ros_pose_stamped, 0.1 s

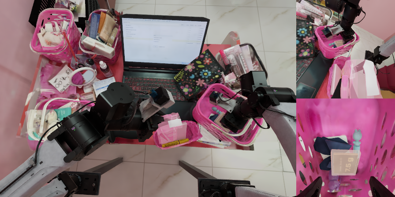R 285 -312 98, -4 -2 -100, 79 -61 -2, 78. L 238 -49 275, 9 -86 -49, -90 -28 34, 8. Camera 170 -7 735, 28 3 -96, 4 -100 -2
right_pose: {position: {x: 0.2854, y: -0.3120, z: 0.0977}, orientation: {x: -0.897, y: -0.441, z: 0.024, w: 0.001}}
right_gripper: {position: 0.0778}
left_pose: {position: {x: 0.2384, y: -0.0494, z: 0.2747}, orientation: {x: 0.743, y: -0.442, z: 0.300, w: 0.404}}
left_gripper: {position: 0.0079}

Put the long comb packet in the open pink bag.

right_gripper: {position: 0.0781}
left_pose: {position: {x: 0.2416, y: -0.0483, z: 0.2365}, orientation: {x: 0.743, y: -0.433, z: 0.292, w: 0.417}}
left_gripper: {position: 0.0028}
